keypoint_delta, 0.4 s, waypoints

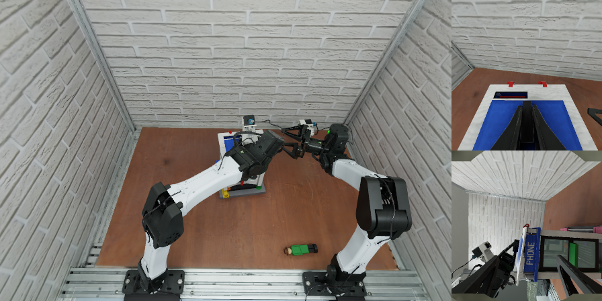R 226 637 565, -93 5 36, 9 99 9, 88. L 71 605 531, -14 41 90, 99 1 15, 14. Camera 897, 1 78 62, 100 -1 0

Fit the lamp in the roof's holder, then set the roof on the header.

R500500500500501500500501500 L501506498485491501512492505
